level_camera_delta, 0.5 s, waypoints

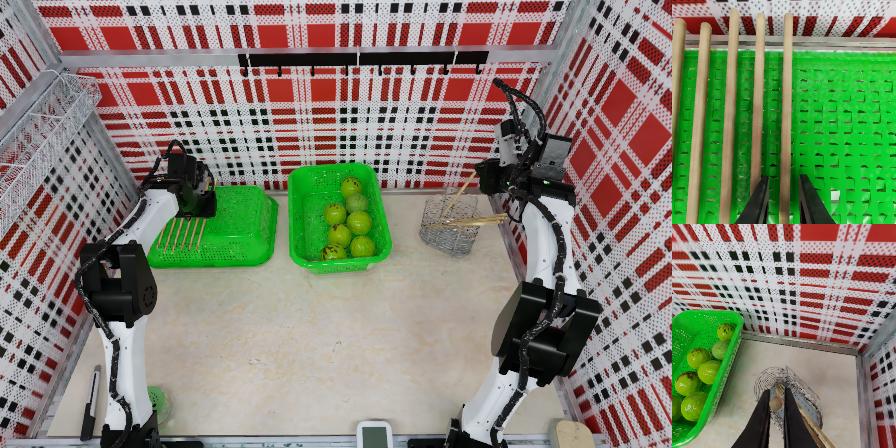R 321 586 648, -27 45 85, 96 13 23, 8. L -368 789 709, -1 84 55, 100 0 2, 20. Camera 903, -1 77 64, 100 1 0

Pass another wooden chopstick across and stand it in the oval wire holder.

R496548523497500507521 L502504506502501500480
